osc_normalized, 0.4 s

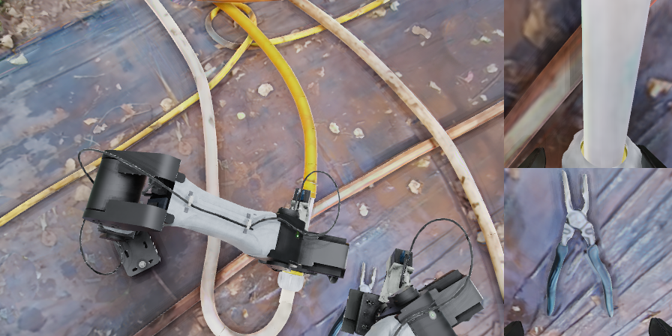R 339 -182 125, 3 0 -100, 74 -67 2, 89. L 275 -7 34, 18 1 -98, 75 -64 13, 64. Camera 150 -75 1003, 13 25 -96, 89 -45 0

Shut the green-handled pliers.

[0.005, 0.001, -0.302, 0.002, 0.006, 0.013, -0.95, -0.027, 0.004, 0.144, -0.002, 0.000, 0.002, -0.38]
